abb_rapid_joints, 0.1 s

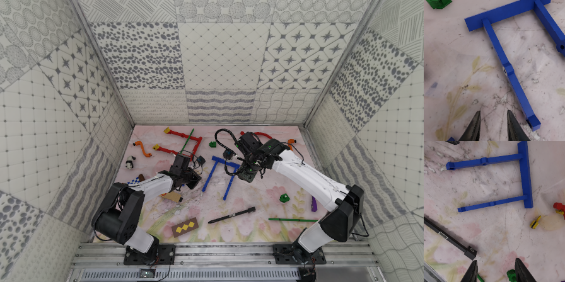R joints 41 91 90 -70 2 -19, 269 -82 195, 24 17 -96, 84 -53 12, 42. L joints -24 89 44 -8 13 18, 326 125 59, 44 -45 -78, -72 -70 -1, 30. Camera -118 57 881, 64 -1 -77, 0 -100 0
T_ROB_R: MoveAbsJ [41.1,91.4,89.7,-70.2,2.3,-18.6], vmax, fine, tool0;
T_ROB_R: g_MoveTo 41.7;
T_ROB_L: MoveAbsJ [-23.8,89.1,43.7,-7.9,12.7,18.2], vmax, fine, tool0;
T_ROB_L: g_MoveTo 30.1;

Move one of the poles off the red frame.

T_ROB_R: MoveAbsJ [40.7,93.4,89.5,-69.1,3.2,-11.0], vmax, fine, tool0;
T_ROB_R: g_MoveTo 42.3;
T_ROB_L: MoveAbsJ [-20.6,93.2,50.2,-11.3,12.6,18.0], vmax, fine, tool0;
T_ROB_L: g_MoveTo 31.2;
